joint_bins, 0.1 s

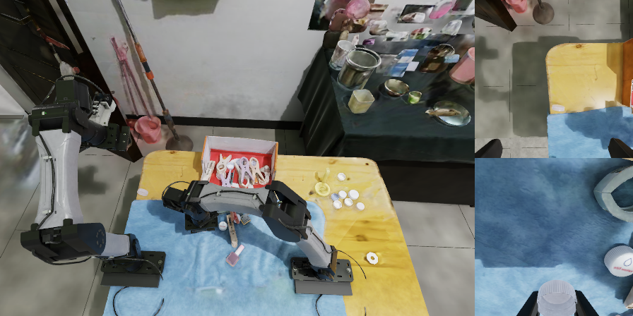R joints 74 124 100 -66 0 64, 112 88 50, -1 -1 -100, 16 -99 1, 30. L joints 12 77 99 -85 7 12, 275 351 312, 46 -2 -89, -2 -100 1, 92. Camera -174 -13 923, 55 0 -83, 3 -100 3

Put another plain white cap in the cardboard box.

128 128 128 128 128 128 67 128 128 128 128 128 128 255
